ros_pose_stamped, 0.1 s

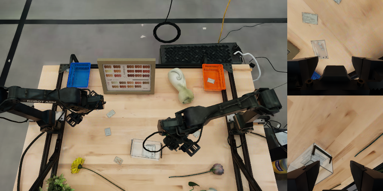R -97 -137 128, -23 11 -97, -75 -66 10, 49. L 60 281 105, 20 8 -98, -74 66 -10, 67. Camera -275 -10 1047, 40 2 -91, 1 -100 -1
right_pose: {position: {x: -0.0971, y: -0.1366, z: 0.1281}, orientation: {x: -0.901, y: 0.414, z: 0.130, w: 0.003}}
right_gripper: {position: 0.0492}
left_pose: {position: {x: 0.0596, y: 0.2809, z: 0.1045}, orientation: {x: -0.410, y: 0.906, z: -0.007, w: 0.110}}
left_gripper: {position: 0.0668}

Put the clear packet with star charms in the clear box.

right_pose: {position: {x: -0.0947, y: -0.1509, z: 0.1311}, orientation: {x: -0.882, y: 0.450, z: 0.137, w: 0.004}}
right_gripper: {position: 0.0484}
left_pose: {position: {x: 0.0671, y: 0.2786, z: 0.0981}, orientation: {x: -0.415, y: 0.901, z: 0.010, w: 0.126}}
left_gripper: {position: 0.0669}
